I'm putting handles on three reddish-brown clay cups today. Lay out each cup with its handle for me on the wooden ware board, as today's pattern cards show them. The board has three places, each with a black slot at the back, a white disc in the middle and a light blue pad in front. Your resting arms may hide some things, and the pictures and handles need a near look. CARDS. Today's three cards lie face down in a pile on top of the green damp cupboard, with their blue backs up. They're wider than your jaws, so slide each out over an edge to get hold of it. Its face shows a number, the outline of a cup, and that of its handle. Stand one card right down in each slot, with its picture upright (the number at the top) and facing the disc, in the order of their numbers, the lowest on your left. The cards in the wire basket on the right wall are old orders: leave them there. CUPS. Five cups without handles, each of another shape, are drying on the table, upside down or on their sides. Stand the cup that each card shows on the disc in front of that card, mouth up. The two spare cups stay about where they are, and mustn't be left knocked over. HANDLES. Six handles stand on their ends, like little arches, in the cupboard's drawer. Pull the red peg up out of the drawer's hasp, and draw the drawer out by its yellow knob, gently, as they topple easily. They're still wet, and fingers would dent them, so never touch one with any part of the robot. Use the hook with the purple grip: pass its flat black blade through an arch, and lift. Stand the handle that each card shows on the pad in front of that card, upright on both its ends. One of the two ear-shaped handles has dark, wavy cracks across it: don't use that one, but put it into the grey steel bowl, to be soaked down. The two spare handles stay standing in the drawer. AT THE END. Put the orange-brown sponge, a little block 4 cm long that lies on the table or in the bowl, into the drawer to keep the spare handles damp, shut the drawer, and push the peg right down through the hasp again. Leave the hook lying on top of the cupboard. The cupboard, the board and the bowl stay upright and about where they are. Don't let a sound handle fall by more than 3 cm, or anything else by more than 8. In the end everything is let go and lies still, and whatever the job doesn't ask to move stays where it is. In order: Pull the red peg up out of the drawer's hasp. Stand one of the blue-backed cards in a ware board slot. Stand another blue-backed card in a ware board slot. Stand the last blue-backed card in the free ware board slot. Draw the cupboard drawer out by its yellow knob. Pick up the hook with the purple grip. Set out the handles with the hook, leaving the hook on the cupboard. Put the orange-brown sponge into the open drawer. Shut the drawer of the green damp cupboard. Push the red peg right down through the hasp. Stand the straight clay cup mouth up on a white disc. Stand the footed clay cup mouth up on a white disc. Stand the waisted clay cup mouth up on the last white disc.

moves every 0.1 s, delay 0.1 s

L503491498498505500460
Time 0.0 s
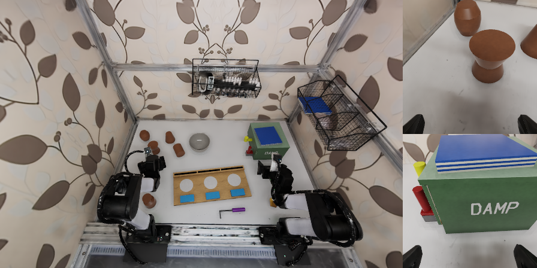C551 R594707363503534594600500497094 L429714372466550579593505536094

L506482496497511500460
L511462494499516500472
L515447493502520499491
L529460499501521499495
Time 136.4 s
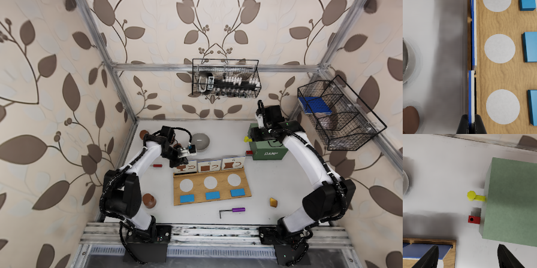C551 R572668379492582556599499515060 L484694355556583508511502401005

L498506495
L498506495497499499495
L498505495
L499502496
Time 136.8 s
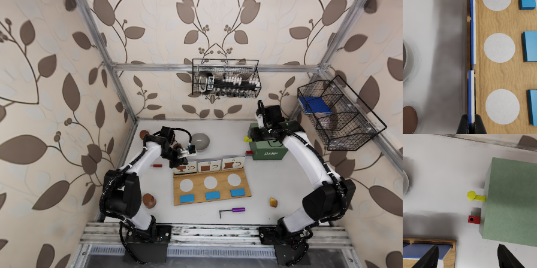C551 R572668379492582556599499515060 L484695355556582508511502401005

L499502496
L499502497
L499502497
L500502497
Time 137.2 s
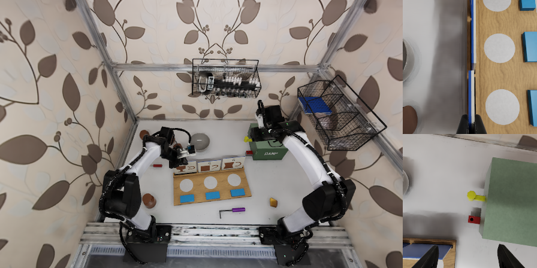C551 R572668379492582556599499515060 L483695355557582508511502401005

L500502497
L500502497
L500502497
L500502498
L500502498
L500502498
L500502498
L500502498
L500502498
L500502498
L500502498
L500502498
L500496499501500500495
L501489500504500499495
L501490500504500499495
L501490501504500499495
L501490504504500499495
L501490505504500499495
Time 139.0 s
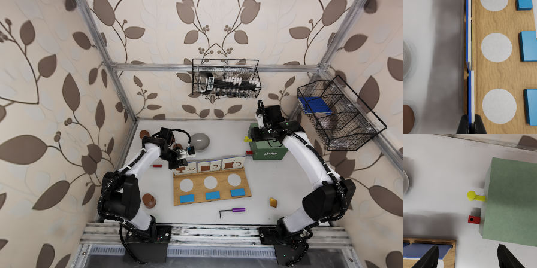C551 R572668379492582556599499515060 L483695353557582507511501401005

L501490505504500499495
L501490505504500499495
L501490505504500499495
L501490506504500499495
L502492507505500499495
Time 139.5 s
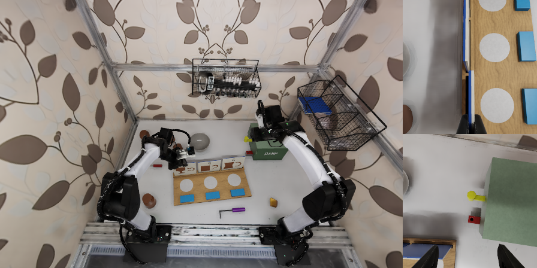C551 R572668379492582556599499515060 L483694353557582507511501401005

L501493507504500500495
L501494507504500500495
L501495507503500500495
L501498505
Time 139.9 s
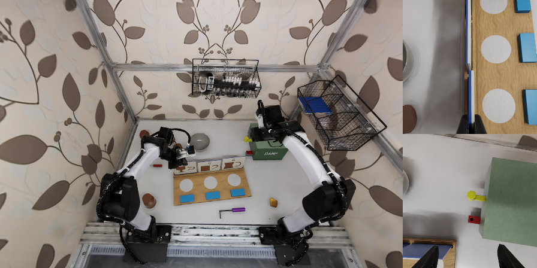C551 R572668379492582556599499515060 L483693353557581509511503401005

L500500503
hold
hold
hold
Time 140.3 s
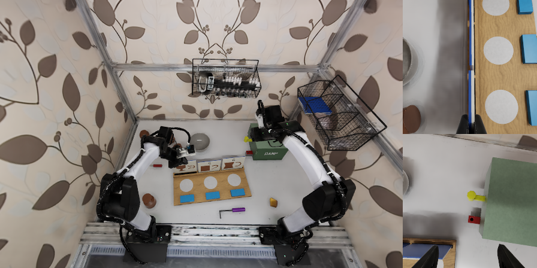C551 R572668379492582556599499515060 L484692354558581510511504401005

L500504500499500501495
L500508499497500502495
L499510498496500502495
L499511499496499502495
L498511499496499502495
L499510498496499502495
L498509499496500502495
L498509499497500502495
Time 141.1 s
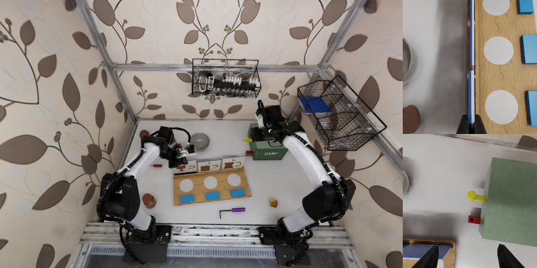C551 R572668379492582556599499515060 L484693354558581510512503401005

L498509499497500502495
L499507498497500502495
L498505498
L498504498
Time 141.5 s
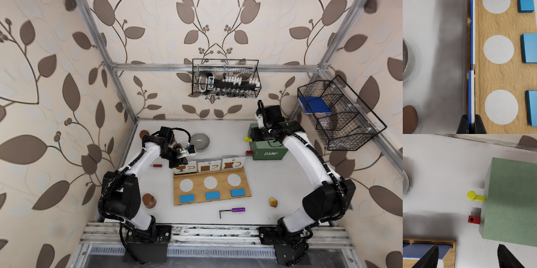C551 R572668379492582556599499515060 L483694355557582508512502401005

L499502498
hold
hold
hold
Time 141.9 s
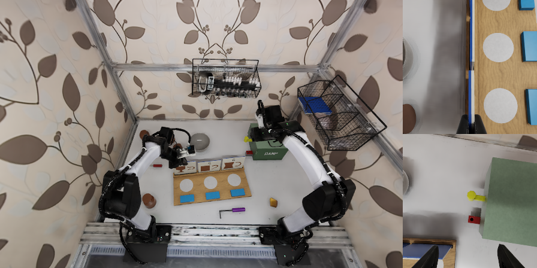C551 R572668379492582556599499515060 L483695354556583507512501401005

hold
L500504500499500500495
L500507500498500501495
L500508500
L500509500497500501495
L500509499496500501495
L500509499496500501495
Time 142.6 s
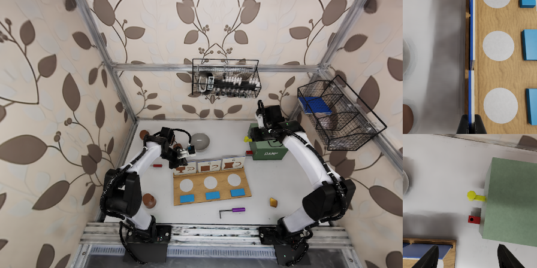C551 R572668379492582556599499515060 L483697355555583506512499401005

L500508499496500500495
L500507499497500500495
L500505498
L500505498
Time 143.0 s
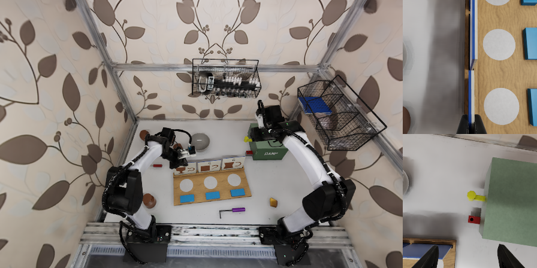C551 R572668379492582556599499515060 L483698355555583504512498401005

L500505497
L500505497
L500505497
L500505497
L500505498
L500505498
R501499504504506502486 L500505498498500500535
R502497509509512503486 L500505497498500500535
R500509514511517502492 L500504497498500500524
R499515519512520501500 L500500497
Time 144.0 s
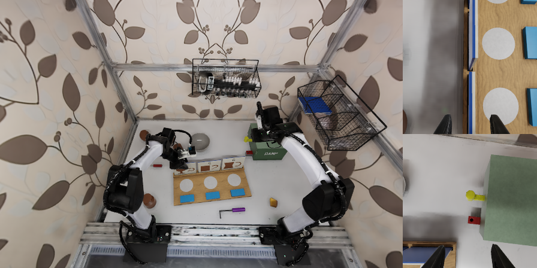C551 R572672380495582557599499510046 L483700355555584503512495401038

R500509519512518501500 L500499497
R501506521513520501500 L496485497501500500500
R501508522514521500500 L493470497503500500500
R501512518512519500500 L493464498504500499500
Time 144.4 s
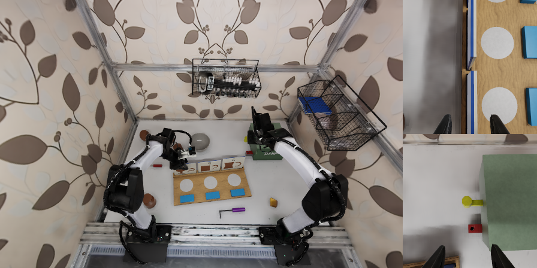C551 R570678384504577563600499495046 L483700354554584501512494401038

R501516516512520499500 L498452496506499500500
R502515517513522499500 L502449491505498502500
R502510516512520500500 L504457488503498503500
R502511516512520500500 L515473483503497504500
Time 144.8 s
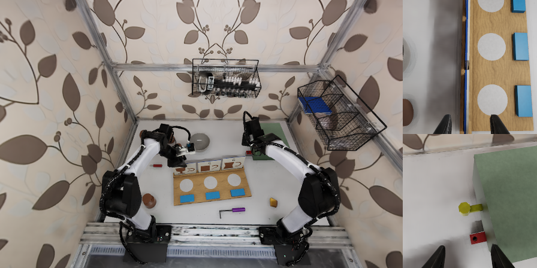C551 R569686387516572567598498479046 L483689352554584503512496401038

R504510514512520499500 L523490479503496505500
R503512514512520499500 L529499478504496505500
R501511514512519499500 L529502479505495505500
R500507516513519500500 L528502483506494504500
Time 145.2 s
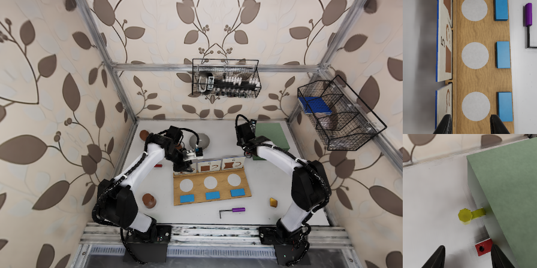C551 R567692390528567569593499464046 L491686343550586501510496401038

R500503518514519500500 L529500485506494503500
R500496516512515500500 L520498493506494502500
R505496519512514500500 L520501495505494502500
R511499522511513500500 L522507493504494503500
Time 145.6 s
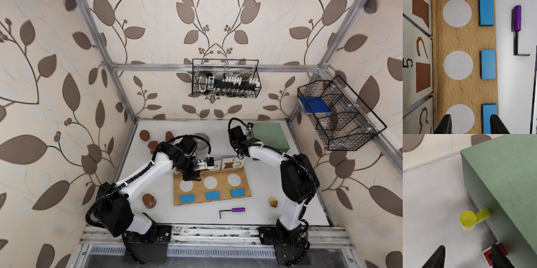C551 R566698393537562569588501452046 L501689334546589501510496401038

R514506525510514499500 L527512487504496504500
R514506521508512499500 L524509490504496503500
R514505518505507498500 L523509492504495503500
R514503515502504497500 L526510492504495503500
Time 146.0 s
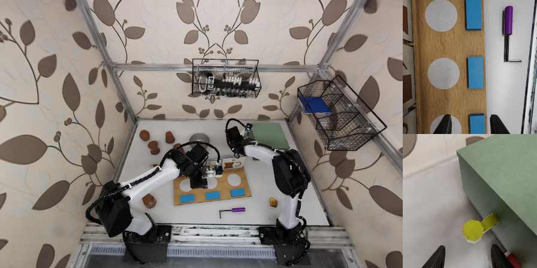C551 R567703398543559568584503445046 L508693326541591500509497400038

R513504516500501496500 L530513487504496503500
R510506514499500495500 L526511490504496502500
R507502510499500496500 L527508492505495501500
R504497508 L532506493505495499500
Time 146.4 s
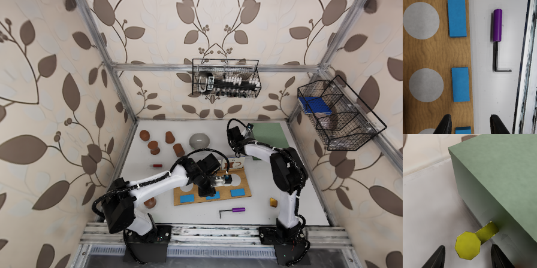C551 R570707401545559567583500444046 L516697318537593500507497400038

R503493508 L538506490506496499500
R503493507 L534502493506497498500
R503493507 L535502495506497497500
R503494507 L537502495506497496500
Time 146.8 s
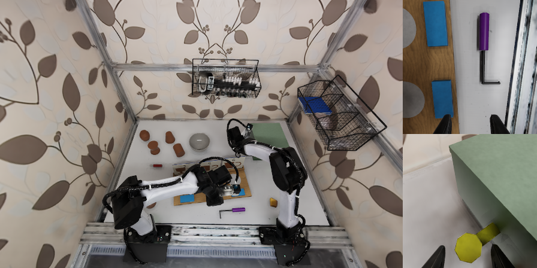C551 R570707401545559567583499445046 L523703311532595499506497400038

R503495505 L539506492505498496500
R503498502 L535505493505499496500
R503500500 L524507499504498496500
R502500500 L517507506504498496500
